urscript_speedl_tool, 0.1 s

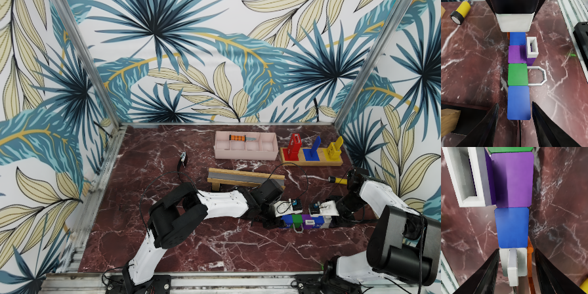R 415 818 329, -13 99 1, 1 -1 100, 52. L 236 815 328, 68 73 3, 1 2 -100, 51. Camera 865, 1 77 63, 100 -1 0

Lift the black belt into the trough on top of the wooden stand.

speedl(in_tool([-0.006, 0.001, -0.002, -0.01, 0.08, -0.02]), a=5) # right
rq_move(113) # right
speedl(in_tool([0.023, 0.000, 0.014, 0.02, 0.13, -0.02]), a=5) # left
rq_move(111) # left
